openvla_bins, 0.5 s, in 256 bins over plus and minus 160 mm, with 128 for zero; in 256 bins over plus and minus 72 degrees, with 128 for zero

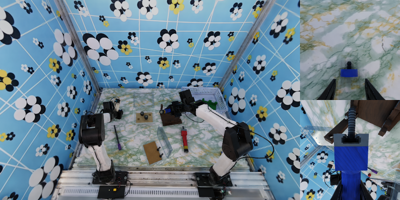R 115 75 870, -66 21 72, 20 97 -10, 26. L -248 99 1035, 20 -5 98, 96 21 -19, 43. Camera 896, 0 -64 -77

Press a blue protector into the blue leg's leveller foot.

128 128 128 128 128 128 0 128 131 139 128 128 128 118
